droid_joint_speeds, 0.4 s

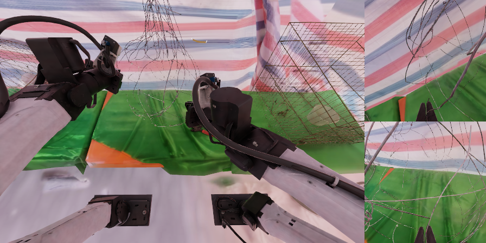R joints 35 66 45 -3 5 20, 322 -16 229, 79 47 -40, 38 -88 -29, 2. L joints 5 79 64 -10 11 32, 440 242 272, 91 -9 -41, -28 -86 -42, 0. Camera 64 10 549, 51 -1 -86, -1 -100 1

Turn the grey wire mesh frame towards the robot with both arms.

[0.58, 0.09, -0.07, 0.01, 0.75, 0.41, 1.00, 0.22, 0.07, -0.09, 0.09, 0.44, 0.23, 1.00]
